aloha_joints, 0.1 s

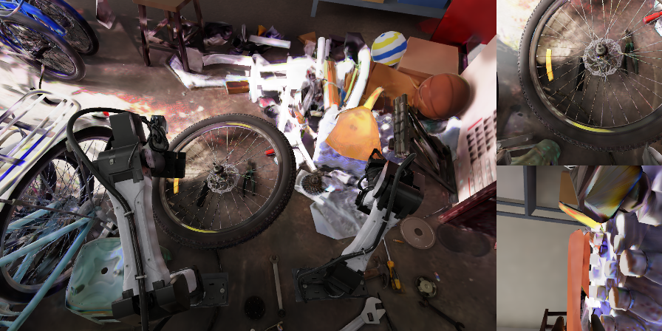R joints -35 128 44 80 -17 81, 440 -464 269, 95 -30 -5, -10 -12 -99, 16. L joints 13 74 94 -78 11 18, 283 250 505, 56 -6 -82, -13 -99 -1, 89. Camera -113 42 1089, 54 -2 -84, -5 -100 -1
[0.221, 1.290, 1.645, -1.361, 0.190, 0.307, 0.97, -0.616, 2.240, 0.766, 1.405, -0.302, 1.407, 0.17]

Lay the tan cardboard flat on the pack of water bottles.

[0.222, 1.321, 1.677, -1.359, 0.211, 0.308, 0.98, -0.604, 2.351, 0.798, 1.446, -0.265, 1.410, 0.22]
